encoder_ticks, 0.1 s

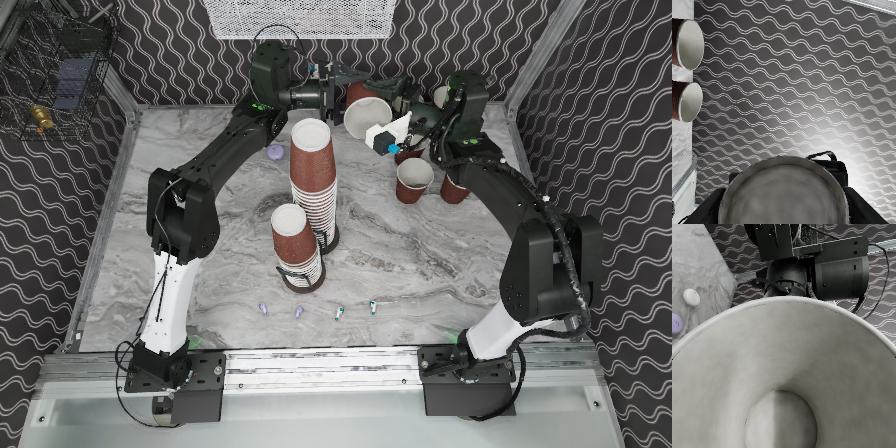R joints 10 99 74 15 -52 -86, 457 -102 308, 48 87 -11, 23 -1 97, 75. L joints -26 137 123 12 63 -101, 497 -94 296, 5 -100 -4, 24 -2 97, 66. Camera -46 -25 830, 43 -1 -90, -2 -100 0
2157,3171,2887,2221,1452,1069,75,1752,3604,3449,2180,2760,897,66

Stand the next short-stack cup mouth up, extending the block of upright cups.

2157,3171,2887,2221,1452,1069,72,1752,3602,3452,2179,2764,896,66
